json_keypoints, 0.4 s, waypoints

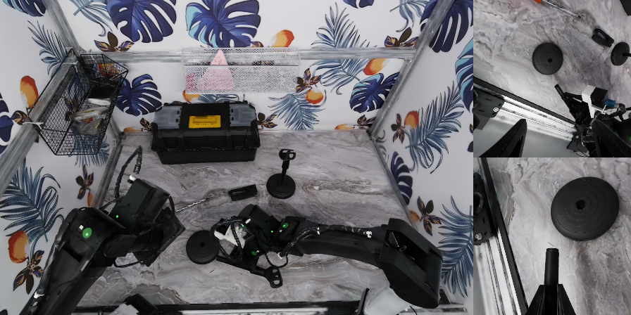R 157 63 87, -4 62 -78, 87 -36 -33, 14. L 149 207 271, 37 -23 -90, 57 -71 41, 66. Camera -118 54 883, 64 -1 -77, -2 -100 0
{"right": {"points": [162.4, -11.0, 180.8, 142.6, 69.4, 92.4, 172.2, 57.0, 81.0]}, "left": {"points": [104.5, 234.3, 379.3, 173.6, 176.4, 289.0, 124.5, 238.0, 253.3]}}

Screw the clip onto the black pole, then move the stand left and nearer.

{"right": {"points": [190.8, 5.2, 215.4, 167.1, 81.1, 125.0, 176.3, 67.6, 113.5]}, "left": {"points": [104.3, 234.4, 379.2, 173.2, 176.7, 288.9, 124.4, 237.9, 253.4]}}
